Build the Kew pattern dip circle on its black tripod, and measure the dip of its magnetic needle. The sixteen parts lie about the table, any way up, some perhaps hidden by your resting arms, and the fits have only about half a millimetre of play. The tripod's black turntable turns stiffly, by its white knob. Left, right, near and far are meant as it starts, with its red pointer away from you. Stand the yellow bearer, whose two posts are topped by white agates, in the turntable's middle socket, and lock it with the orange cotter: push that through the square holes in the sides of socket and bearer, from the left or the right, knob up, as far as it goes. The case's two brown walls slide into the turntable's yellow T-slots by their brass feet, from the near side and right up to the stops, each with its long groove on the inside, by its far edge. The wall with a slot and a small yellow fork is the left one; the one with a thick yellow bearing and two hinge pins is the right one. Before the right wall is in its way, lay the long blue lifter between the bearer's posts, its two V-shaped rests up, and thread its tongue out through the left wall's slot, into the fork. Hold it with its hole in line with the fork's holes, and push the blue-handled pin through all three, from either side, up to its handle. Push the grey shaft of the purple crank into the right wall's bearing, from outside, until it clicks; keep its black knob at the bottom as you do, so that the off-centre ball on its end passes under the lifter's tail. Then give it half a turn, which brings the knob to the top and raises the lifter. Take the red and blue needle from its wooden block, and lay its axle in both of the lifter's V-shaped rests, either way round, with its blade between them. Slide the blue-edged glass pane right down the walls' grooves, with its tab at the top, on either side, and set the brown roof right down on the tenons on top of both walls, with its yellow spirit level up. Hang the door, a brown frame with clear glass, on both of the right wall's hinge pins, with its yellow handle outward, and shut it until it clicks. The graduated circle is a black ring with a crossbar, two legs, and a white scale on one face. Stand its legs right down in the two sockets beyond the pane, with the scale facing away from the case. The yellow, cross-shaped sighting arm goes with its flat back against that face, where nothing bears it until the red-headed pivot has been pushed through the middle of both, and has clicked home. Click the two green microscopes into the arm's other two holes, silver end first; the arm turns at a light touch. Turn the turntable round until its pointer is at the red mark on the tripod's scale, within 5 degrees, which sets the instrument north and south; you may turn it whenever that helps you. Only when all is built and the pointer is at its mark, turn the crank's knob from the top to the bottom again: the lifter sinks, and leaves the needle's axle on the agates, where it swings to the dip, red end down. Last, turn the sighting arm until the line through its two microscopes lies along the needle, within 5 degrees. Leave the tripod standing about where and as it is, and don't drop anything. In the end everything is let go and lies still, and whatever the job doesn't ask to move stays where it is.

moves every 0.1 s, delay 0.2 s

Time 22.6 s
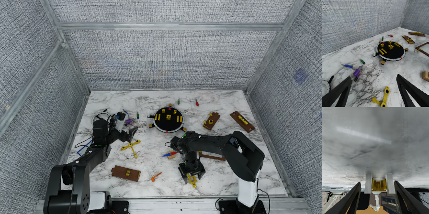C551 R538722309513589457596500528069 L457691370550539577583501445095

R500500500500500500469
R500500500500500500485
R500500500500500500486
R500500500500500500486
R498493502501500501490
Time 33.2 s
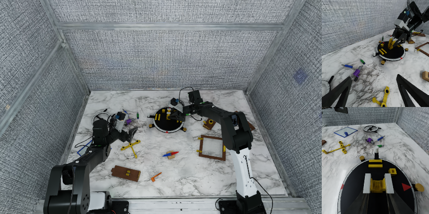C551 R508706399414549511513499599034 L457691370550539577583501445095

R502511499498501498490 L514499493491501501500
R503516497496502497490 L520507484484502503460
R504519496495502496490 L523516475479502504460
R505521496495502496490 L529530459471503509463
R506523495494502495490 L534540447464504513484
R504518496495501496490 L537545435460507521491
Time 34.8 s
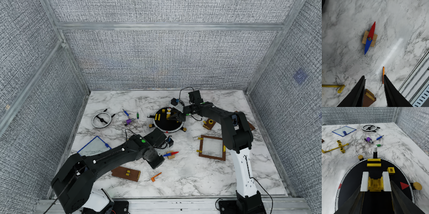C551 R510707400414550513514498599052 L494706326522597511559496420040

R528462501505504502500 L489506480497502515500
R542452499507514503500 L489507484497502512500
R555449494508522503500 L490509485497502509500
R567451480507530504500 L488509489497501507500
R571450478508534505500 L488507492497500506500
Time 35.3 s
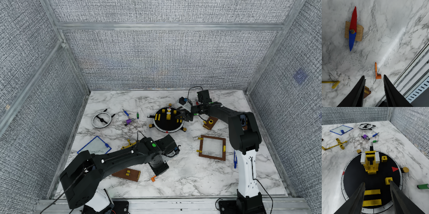C551 R523704399416551521523498597052 L495707318511599507554500416040

R566456474508533507500 L488507493498499506500
R560461475508532507500 L488507493498499506500
R550469478508527507500 L488507494498499507500
R543474480507524507500 L488507494498499506500
R535477484507520507500 L489507494498499506500
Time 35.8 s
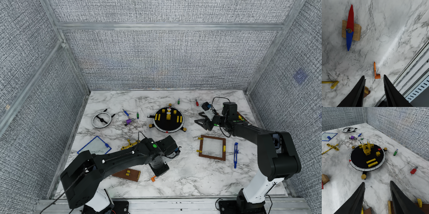C551 R550694386430548554560497580052 L495707318510599506553500415040

R530480485507517506500 L491505495498499504500
R525481487507514505500 L493504496499500503500
R521482489507512505500 L495503497
R517483490506510504500 L498502499
R514484491506508504500
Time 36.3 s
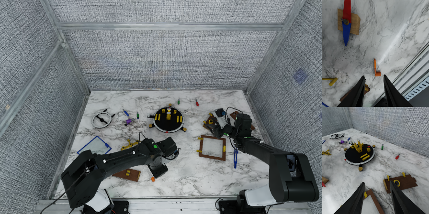C551 R563692378443542571577498563052 L493708316505600505553501415040

R509489493504505503500
R505494494502503503500
R502495496502502502500
R501493497
R501490499503501501500
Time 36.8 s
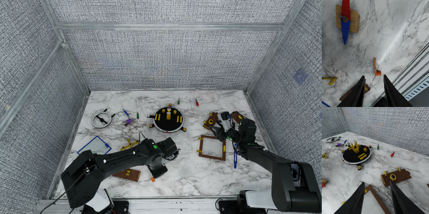C551 R567692374448539575582500557052 L492709316504600505553502415040

R501488500503500501500
R500488500503500501500
R500488500504500501500
R500490500503500501500
R500493500
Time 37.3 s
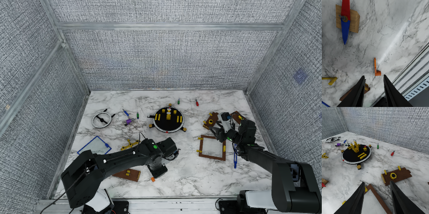C551 R567692374448539576583501556052 L492709316504600505553502415040

R500497499
hold
hold
hold
hold
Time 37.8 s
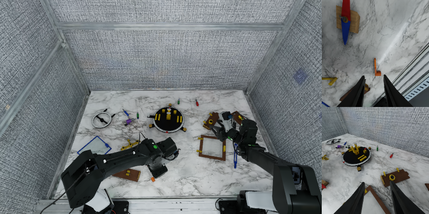C551 R568689374448537577583500556052 L492709316504600505553502415040

L499511498499499501500
L498523497498497501500
L498529497498497502500
L501528499500496500500
L505521503501497498500
L507517504502497497500
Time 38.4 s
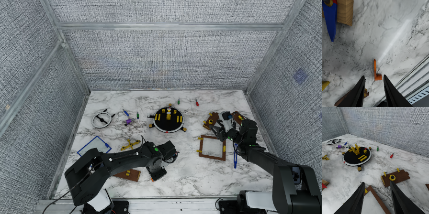C551 R567689374448537577583500556052 L490716314501600502554501416040

L509509507502498497500
L510503508502498497500
L509499506502498497500
L508499506502499497500
L508499506502499497500
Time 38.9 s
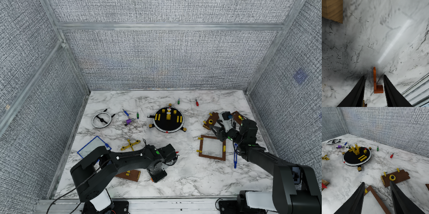C551 R567689374448537577583500556052 L491721315501600502555501417040

L508499506502499497500
L508499506502499497500
L508499506502499497500
L507499505502499498500
L505499504
L504499503
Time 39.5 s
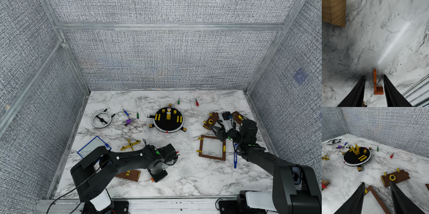C551 R567689374448537577583500556052 L492721315503600503556501417040

L504499502
L503500501
L501500500
hold
hold
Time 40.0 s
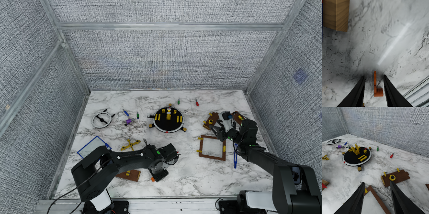C551 R567689374448537577583500556052 L493721316503600504557502418040

R491494500498495499500 L500500500500500500460
R481487499496490498500 L500500500500500500460
R474483501491486497500 L502496502500500499483
R470481502488484496500 L503493505500500499500
R462469498485480495484 L502490504
R456462494481477494484 L499487501500500500500
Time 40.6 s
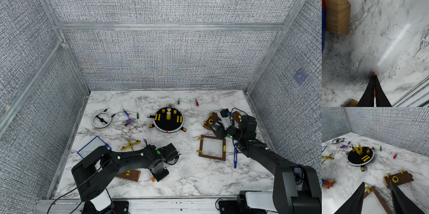C551 R564685375443541571579502562052 L494721316505600505557502418004

R451450487480474493490 L495482497499500502497
R450444479480473493500 L492476496498500503497
R452447470481473493500 L495463503501495500497
R455451464481474494500 L498453509505490498497
R462461462482477494500 L508445526514478488497
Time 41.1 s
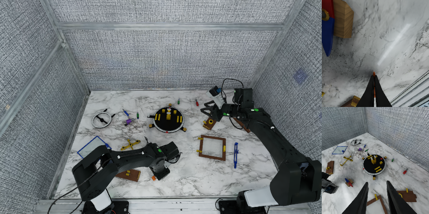C551 R546657377429551549559504580038 L495718317503600504557502418004

R467469462483479495500 L516442541520467481497
R473479465485483495500 L516444548522459476497
R476484470487485496500 L517444553523454473497
R477494484492490497500 L516443553522453469497
R476501498497495498500 L514440553522453465497
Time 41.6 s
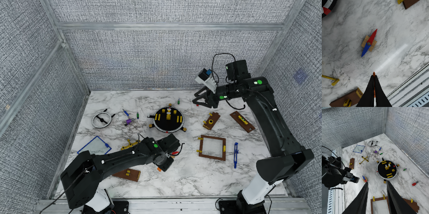C551 R532635369423558526538509592038 L501703326515596524578503438004

R479512498497497498500 L512435552521454461497
R483517498497498498500 L510432551520454458497
R488517502497500499500 L507430549519455456497
R493512504 L505429547518457454497
R495501503 L504433546516459453497
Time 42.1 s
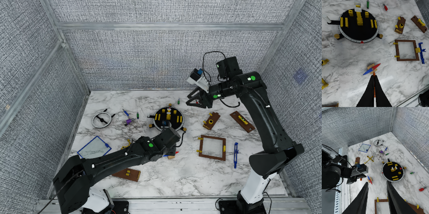C551 R525637366423561517532514594038 L509687343528577558596474489004

R496496502503500500500 L503436546516460453497
R496495500 L501434543515462450497
R496495499 L499433540515464449497
R496495499 L495437536514468451497
R496495499 L493439532514471453497
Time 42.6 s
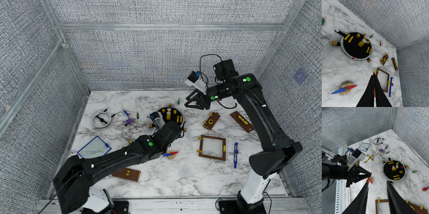C551 R524639367423562517533515593038 L514670357529552581567429521004

R497495500 L492445526513476458497
R498495500 L493450522511479463497
R500497501 L492456518510483468497
L492460515509486472497
L491466512508488477497
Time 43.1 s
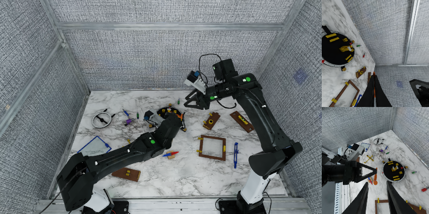C551 R523638366423561518532513594038 L515657366524532592526407525004

L491469511507490480497
L492472510506491483497
L491474508506493485497
L488478504505494489497
L486481501503495493497
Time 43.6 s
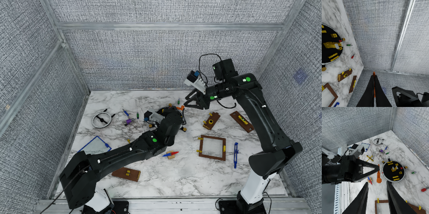C551 R523638366423561518532513594038 L515650369520522596501402522004

L486484500503496495497
L487484500502497496497
L488484500503497497497
L488484500503497498497
L488484499503498498497
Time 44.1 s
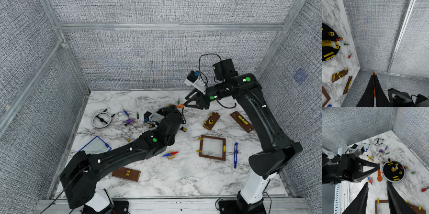C551 R523638366423561518532513594038 L514649370519520596495402521004

L488484499503498498497
L490486499502498498497
L493491499
L498498500
hold
